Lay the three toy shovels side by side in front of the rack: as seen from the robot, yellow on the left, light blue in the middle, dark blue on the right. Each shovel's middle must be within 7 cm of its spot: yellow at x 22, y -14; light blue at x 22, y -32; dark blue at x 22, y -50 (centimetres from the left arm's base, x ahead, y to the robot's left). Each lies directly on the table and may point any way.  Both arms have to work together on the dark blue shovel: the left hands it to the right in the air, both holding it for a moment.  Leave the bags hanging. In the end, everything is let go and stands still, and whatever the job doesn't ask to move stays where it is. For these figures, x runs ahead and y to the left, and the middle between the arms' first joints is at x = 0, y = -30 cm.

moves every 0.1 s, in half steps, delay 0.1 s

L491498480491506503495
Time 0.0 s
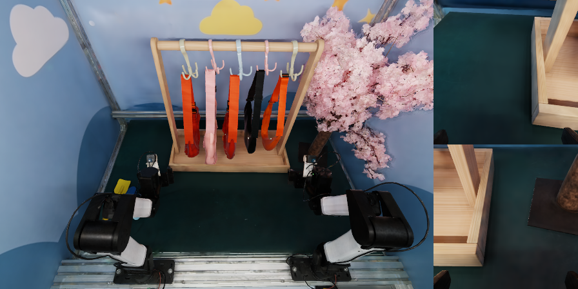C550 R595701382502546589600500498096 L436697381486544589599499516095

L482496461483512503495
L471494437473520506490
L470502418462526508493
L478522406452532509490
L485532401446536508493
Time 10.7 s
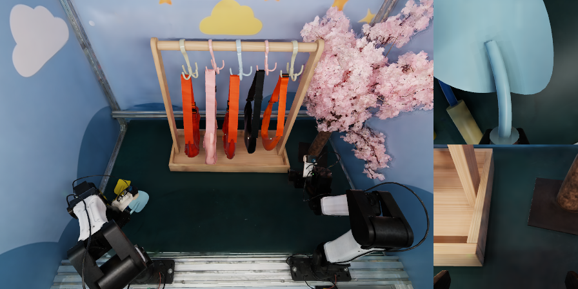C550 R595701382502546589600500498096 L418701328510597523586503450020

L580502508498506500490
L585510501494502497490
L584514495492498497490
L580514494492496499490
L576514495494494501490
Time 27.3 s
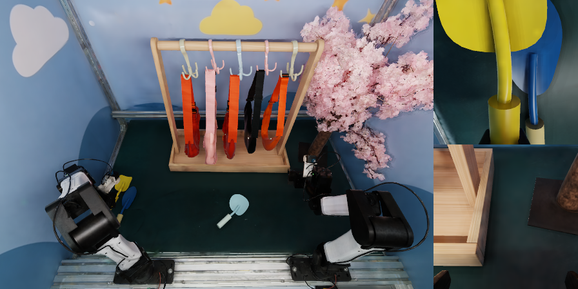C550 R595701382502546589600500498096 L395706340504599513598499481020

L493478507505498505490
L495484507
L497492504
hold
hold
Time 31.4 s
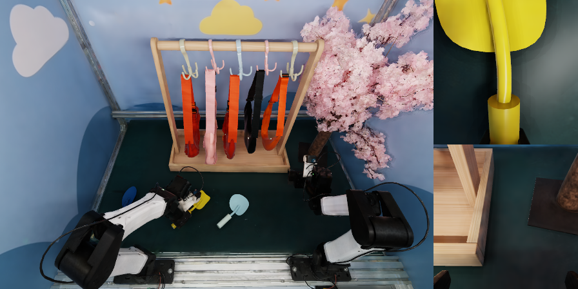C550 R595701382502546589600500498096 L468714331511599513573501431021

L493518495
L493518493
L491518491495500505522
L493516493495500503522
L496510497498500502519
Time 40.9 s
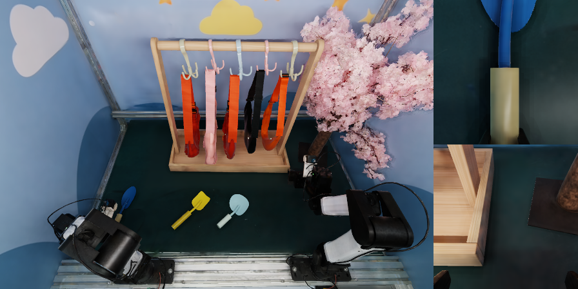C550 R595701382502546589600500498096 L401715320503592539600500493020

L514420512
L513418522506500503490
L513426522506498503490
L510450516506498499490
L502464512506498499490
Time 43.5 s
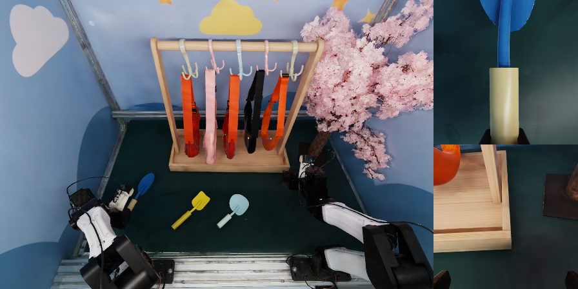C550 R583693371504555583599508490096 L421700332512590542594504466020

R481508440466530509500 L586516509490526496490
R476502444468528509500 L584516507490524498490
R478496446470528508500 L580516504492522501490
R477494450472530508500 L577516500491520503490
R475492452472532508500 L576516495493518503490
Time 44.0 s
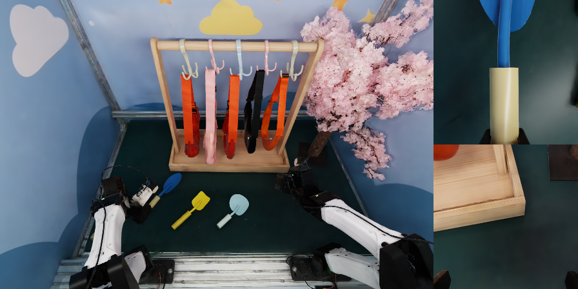C550 R574691363508569572597512478096 L441700335524590536583500444020

R473494453472532508500 L573516497493518505490
R472500455471532506500 L570514495495514505490
R473504453471532506500 L570514493497512506490
R472502455471530504500 L568512492499510508490
R472500459473530504495 L567512488499508508490
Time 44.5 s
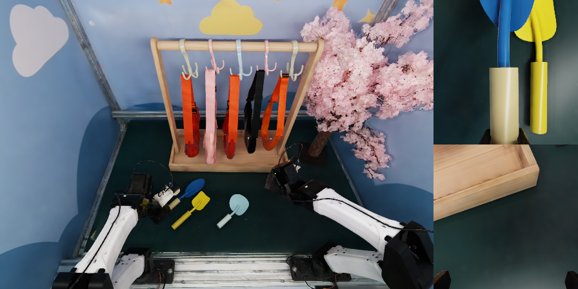C550 R564690357510579561593514466096 L458699333530591530572499430020

R469500465473530504495 L565512486499506508490
R467500465473530504500 L563512487501504506490
R465502466473530504500 L563510485503502507490
R461502464471528506500 L563508483503500507490
R461502464471526506500 L563508483503498507490
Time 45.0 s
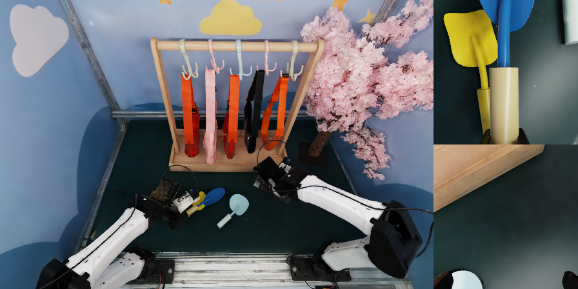C550 R554689354513587547586514451092 L475700326533591523562498421020

R452502460466528509495 L563506485505496507490
R440502456462530510495 L566500490507496505490
R432504455460532510495 L561494499510494502490
R431504451458534510500 L554492506512492500490
R437504448458532508500 L532492515512490500490
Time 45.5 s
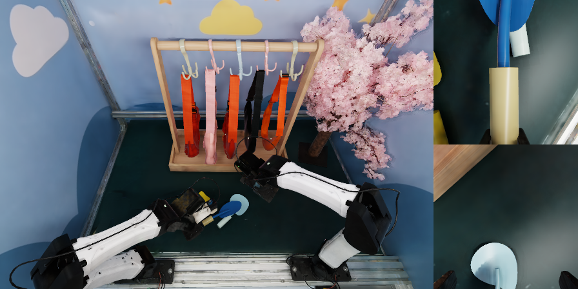C550 R536688351508596528574513434085 L489701318533593518556496417020

R449504448459530506500 L517494523512490500490
R463504452463526502500 L506494527512490502490
R474504456467522501495 L502496525512492502490
R480502458472518498500 L503496523512494502490
R486502461476514496500 L503496521512496502490
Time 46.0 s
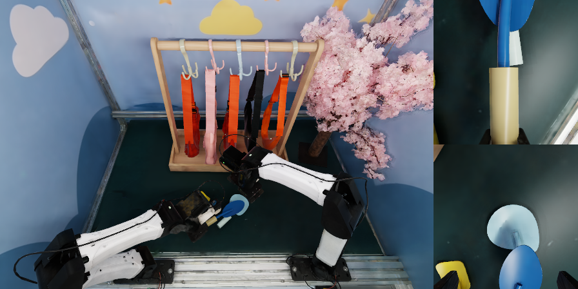C550 R526688348502599512565508424080 L490701319532592520559497419020

R489502466479512495500 L503496519510498502490
R497504469481510493500 L502498512506498501490
R498504471483508493500 L501498506
R498504473483506493500
R498502473483506493500
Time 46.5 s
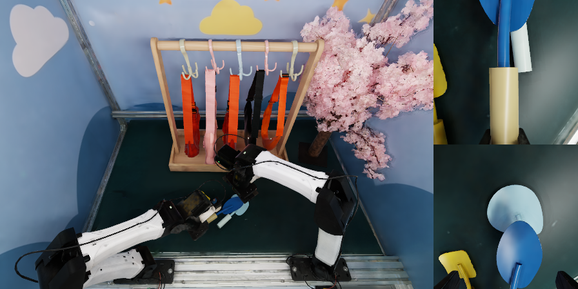C550 R521688346499600505560505420080 L490701321531592525560501420020

R500502476485506494500
R506504475487504492500
R512504476489502490500
R514504478490500488500
R515504480492500489500
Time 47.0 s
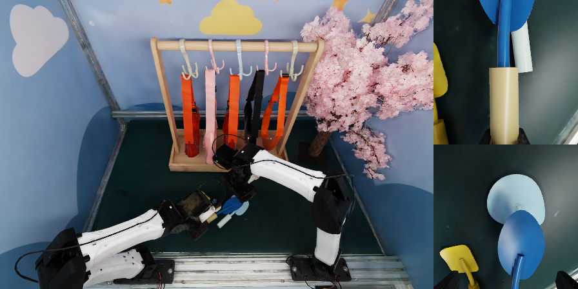C550 R519688345498600503558503419080 L490701321531592525560501420020

R515504482492500489500
R515504482492500489500
R513504484491500491500
R510502487495500493500
R507500493
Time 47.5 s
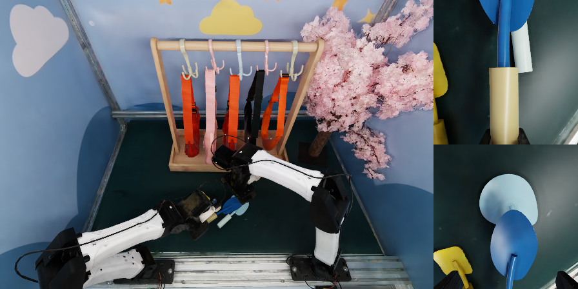C550 R521689343502600499558498419080 L490701321531592525560501420020

R505500497
hold
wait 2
R492518497
R485536492
R487536492
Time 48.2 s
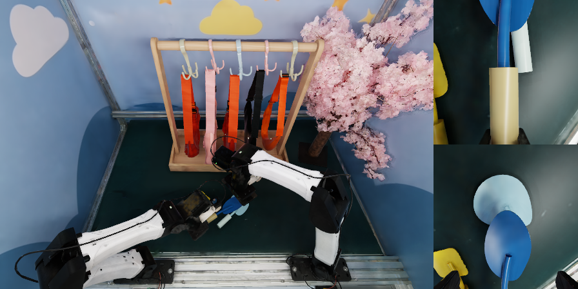C550 R520690342503600499558497419080 L490701321531592525560501420020

R489544494
R490544498
R492546499
R492544499
R492532501
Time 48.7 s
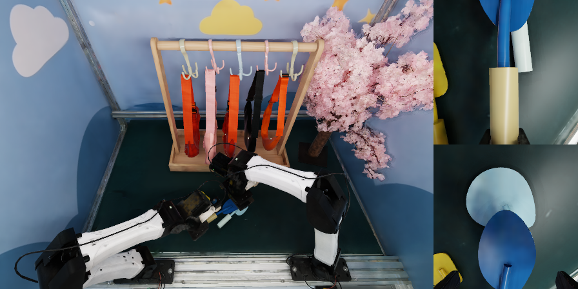C550 R519696341503600499558497419080 L490700321531592525560501420020

R493528503
R498528502
R500532500
R502534498
R500532500
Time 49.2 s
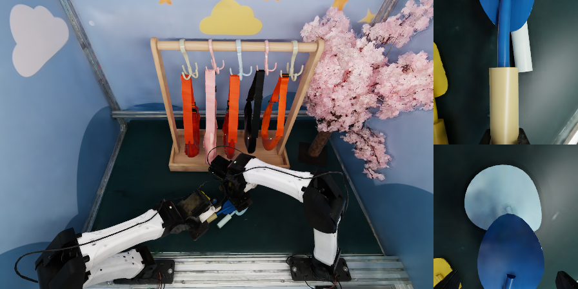C550 R518699341502600499558498419080 L490700321531592525560501420020

R500526500
R500520500
R502516500
R502514498
R502514498
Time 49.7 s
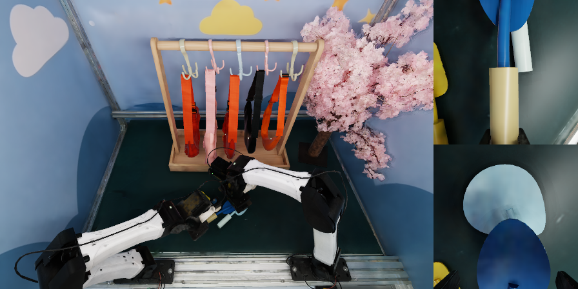C550 R518701341502600499558498419080 L490700321531592525560501420020

R502512498
R502508500500498498460
R502504500500498498460
R502500500500498500460
R502500500500498500460
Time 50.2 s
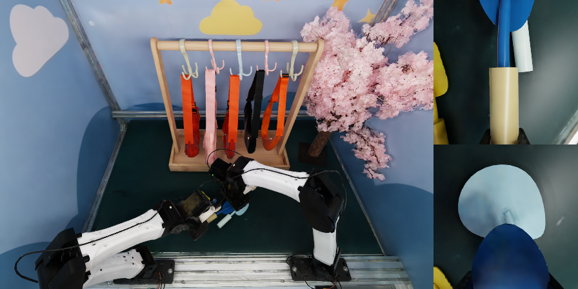C550 R518702341503600499558497419055 L490700321531592525560501420020

R502500500500498500460
R502500500500498500460
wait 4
L502500500500500500532
L502500500500500500532
L502500502500500500525
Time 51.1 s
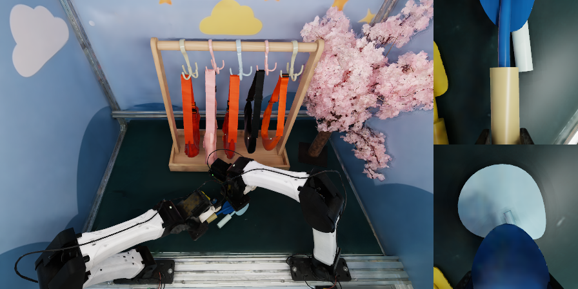C550 R519703341503600499559497420055 L490700321531592525560501420050

R498496502
R498496502 L498504500
R498496502 L498504500
R517496507 L489490492
R537496512 L480476485
R565498512 L473462480
R581490514 L469458477
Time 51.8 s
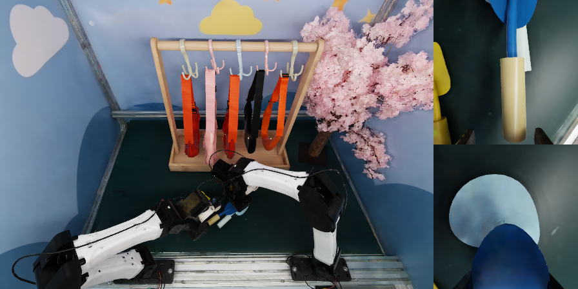C550 R524706341506600496559494419055 L489696320533591526560501420051

R579484514505500507490 L465462476497500506500
R575484516507496507490 L464466474495500507500
R573490515507494507490 L465464476495500507500
R575494514505492507490 L467462477495500507500
R578496516507490505490 L472478482495502509500
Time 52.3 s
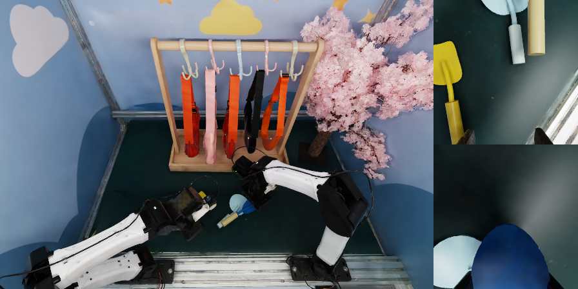C550 R544706343505600496557494418055 L486685317535590528560501420051

R578496516507486507490 L478496486495502509500
R576496516507484505490 L481510489493502509500
R576498518507480505490 L485510492495500507500
R576498520505474505490 L489508494495500505500
R578500520505472505490 L490508496
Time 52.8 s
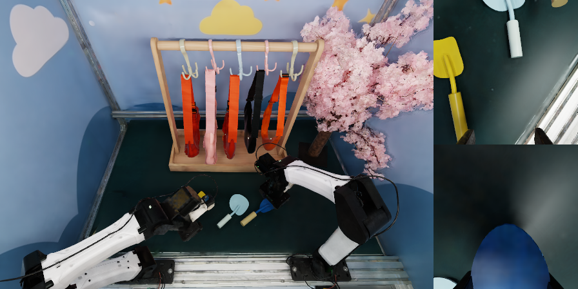C550 R560707344504600496561494421055 L484685316533591526560501420051

R570508519505470505490 L492506497
R556514517508470503490 L494504499
R534512513508474503490 L496504499
R518516513508480503490 L498502500
R510518514508486503490
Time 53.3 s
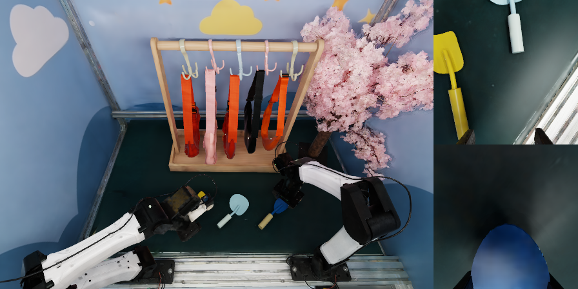C550 R572710346504600496571495430055 L483685316531592525560501420051

R508522513508492503490
R506522511506494503490
R502522510506496503490
R501522508
R499522508
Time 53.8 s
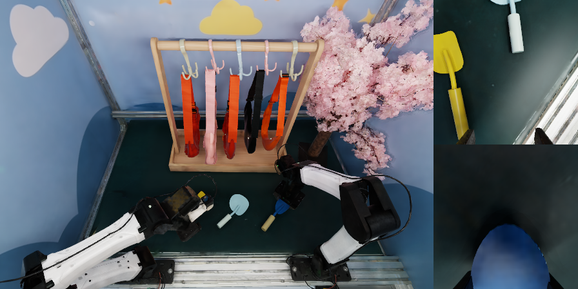C550 R573714346503600498574497433055 L483685316531592524560501420051

R499522508
R499522506
R501516506
R499508506
R499506506
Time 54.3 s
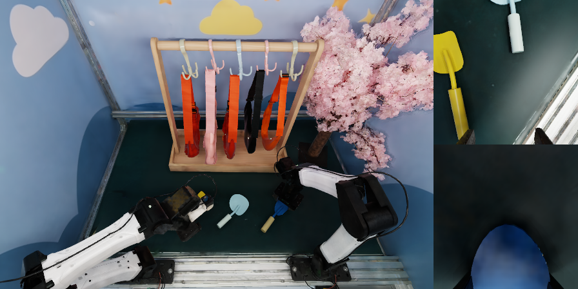C550 R573717347503600499574497433055 L483685316531592524560501420051

R499506506
R501504504500502500527
R502504502500502500527
R500504502500502500523
R500506502
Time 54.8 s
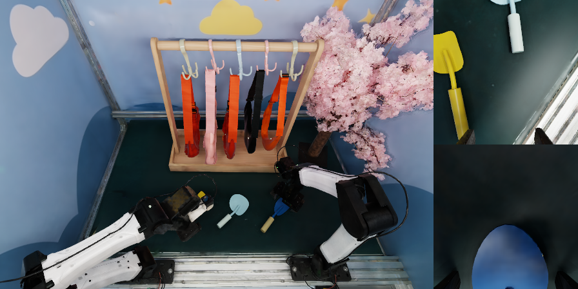C550 R573717347503600499574497433080 L483685316531592524560501420051

R500506502
R500506502
R500504500
R500504500
R500504498
R500504498
R500504498
R500504498
R500504498
R500504498
R500504498
R500504498
R500504498
R500504498
R500504498
R500486498
R500468498
R499444494
R498420488
R499402480
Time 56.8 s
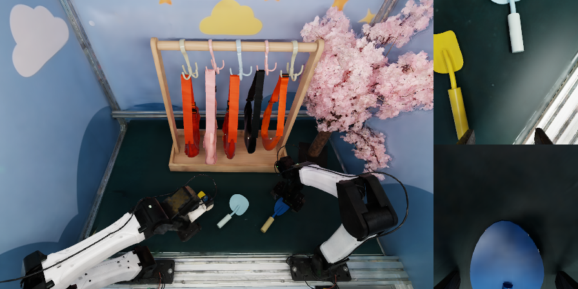C550 R573714346503600497574496433080 L483685316531592524560501420051

R499396469
R499410465
R500426464
R498450471
R497464481
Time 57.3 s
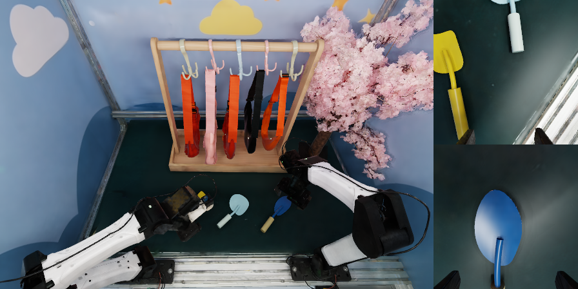C550 R574701342503600498574496432080 L483685316531592524560501420051

R496470489
R495472495
R494472499506500503500
R494472501506500503500
R494476501506500503500
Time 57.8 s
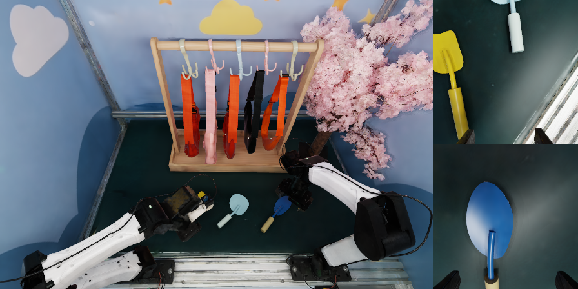C550 R574699341503600498574496432080 L483685316531592524560501420051

R496486499
R498496498
hold
hold
hold
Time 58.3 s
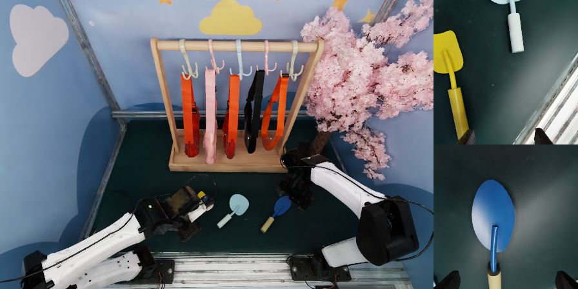C550 R574697341503600499574497432080 L483685316531592524560501420051

hold
hold
hold
hold
hold
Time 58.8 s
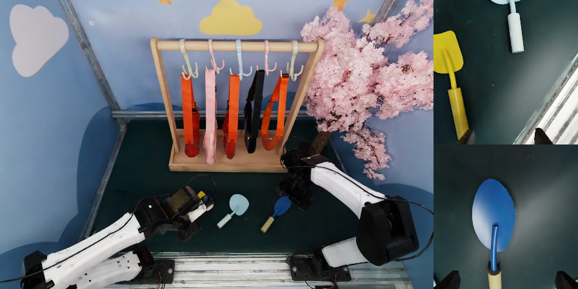C550 R573697341503600499574497432080 L483685316531592524560501420051

hold
hold
hold
hold
hold
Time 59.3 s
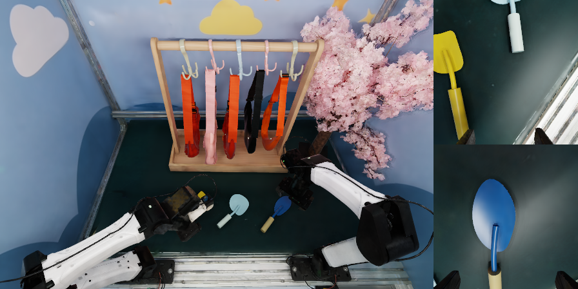C550 R573697341503600499574497432080 L483685316531592524560501420051

done
